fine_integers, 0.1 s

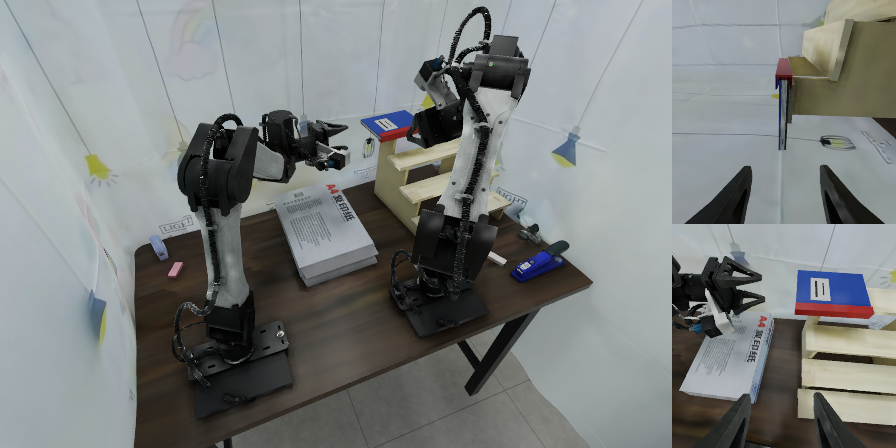R 161 -233 344, 77 14 -62, 18 -98 1, 49. L 366 -139 244, 18 -98 -3, -5 2 -100, 54. Camera -376 142 678, 69 -24 -68, -34 -94 -1
16111,-23294,34351,-27534,-2559,-13278,4926,36574,-13866,24404,-2445,21732,-21191,5439

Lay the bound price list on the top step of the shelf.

16119,-23267,34349,-27513,-2565,-13281,5024,35964,-13335,26380,-1790,21332,-21406,5496
